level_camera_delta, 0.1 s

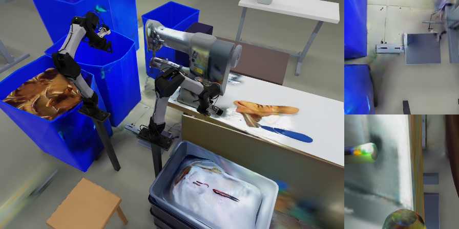R 216 999 900, 23 96 17, -52 27 -81, 28. L -423 715 1185, 24 88 41, 88 -2 -47, 92. Camera 1021, 0 75 66, 100 0 0

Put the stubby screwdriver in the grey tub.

R498495498500500500494 L500500500
